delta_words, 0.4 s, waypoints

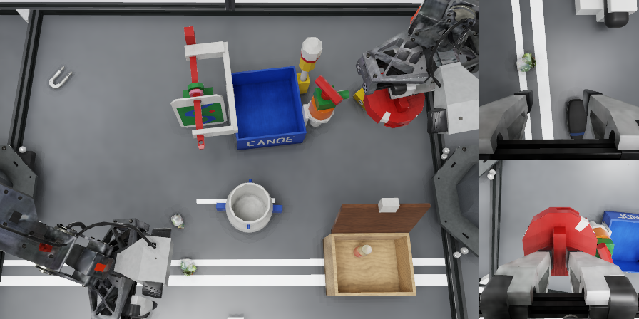R 228 586 277, 1 100 -1, -98 0 -21, 12. L -144 727 9, 40 90 -18, -8 -16 -98, 54. Camera 821, -1 96 29, 100 1 0

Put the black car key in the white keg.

R tipaway 0 close 12 L left 43 down 13 near 39 tipaway 10 cw 1 tipleft 21 open 1
